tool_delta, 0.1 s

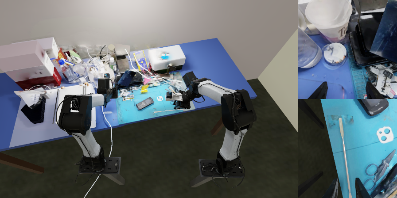R 136 849 500, -50 87 1, 2 -1 100, 28. L -260 858 625, -2 69 72, 100 1 1, 57. Camera 910, -2 84 54, 100 2 0

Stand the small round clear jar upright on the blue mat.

R510499508504504493499 L515487506505507495499
